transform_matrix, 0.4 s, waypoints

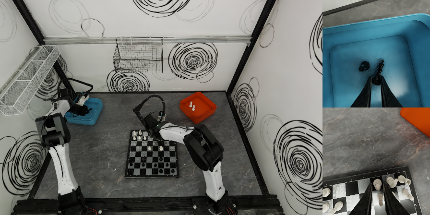R 382 -68 50, 56 -11 -82, -19 -98 0, 23. L 570 429 21, 47 -16 -87, -32 -95 0, 19. Camera -135 -55 896, 64 -2 -77, -2 -100 0
right matrix: 0.805 -0.188 0.562 0.382 -0.152 -0.982 -0.111 -0.068 0.573 0.004 -0.820 0.050; gripper: 0.023
left matrix: 0.822 -0.317 0.473 0.570 -0.274 -0.948 -0.160 0.429 0.499 0.002 -0.866 0.021; gripper: 0.019

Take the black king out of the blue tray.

right matrix: 0.806 -0.186 0.563 0.383 -0.155 -0.983 -0.104 -0.068 0.572 -0.003 -0.820 0.075; gripper: 0.024
left matrix: 0.822 -0.324 0.468 0.570 -0.282 -0.946 -0.161 0.429 0.495 0.001 -0.869 0.045; gripper: 0.015
